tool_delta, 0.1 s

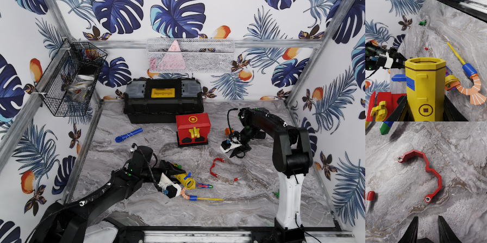R 220 843 483, -45 86 -23, -48 -2 88, 28. L -10 755 329, 89 44 13, -29 76 -59, 41. Camera 900, 0 78 63, 100 0 0

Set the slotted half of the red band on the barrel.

R500500500500500500499 L500500500500500500459
